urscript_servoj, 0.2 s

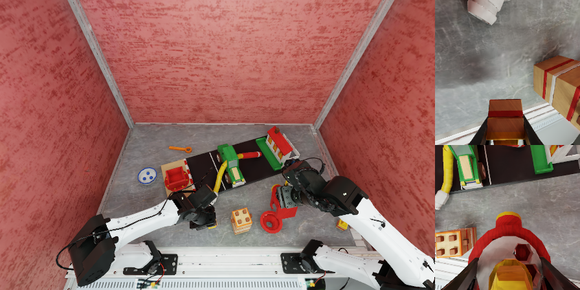R joints 42 59 74 -80 13 28, 180 -196 242, 46 9 -88, 19 -98 0, 64. L joints -51 72 42 -40 14 -60, 132 72 70, 2 -41 -91, 10 -91 41, 31. Camera -119 58 886, 63 -1 -78, -1 -100 1
servoj([0.7273, 1.0322, 1.2833, -1.3913, 0.2351, 0.4852]) # right
rq_move(80) # right
servoj([-0.8981, 1.2646, 0.7392, -0.6950, 0.2358, -1.0515]) # left
rq_move(171) # left

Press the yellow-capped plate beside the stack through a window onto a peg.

servoj([0.9086, 1.0784, 1.3225, -1.4024, 0.4181, 0.6989]) # right
rq_move(193) # right
servoj([-0.9205, 1.1972, 0.6996, -0.6441, 0.1972, -0.9461]) # left
rq_move(255) # left
